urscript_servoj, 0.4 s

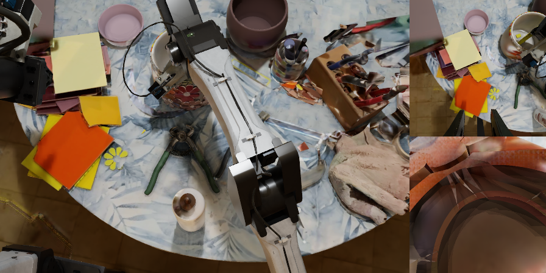R joints 35 144 138 -60 11 -113, 497 54 101, 45 7 -89, 50 81 31, 17. L joints 5 78 92 -75 4 5, 304 266 293, 50 -2 -87, -2 -100 1, 32. Camera 60 -55 870, 32 7 -94, 20 -98 0
servoj([0.6054, 2.5101, 2.4147, -1.0475, 0.1992, -1.9711]) # right
rq_move(209) # right
servoj([0.0906, 1.3570, 1.6080, -1.3084, 0.0700, 0.0896]) # left
rq_move(167) # left

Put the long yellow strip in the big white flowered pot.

servoj([0.6138, 2.4914, 2.4278, -1.0266, 0.1922, -1.9860]) # right
rq_move(222) # right
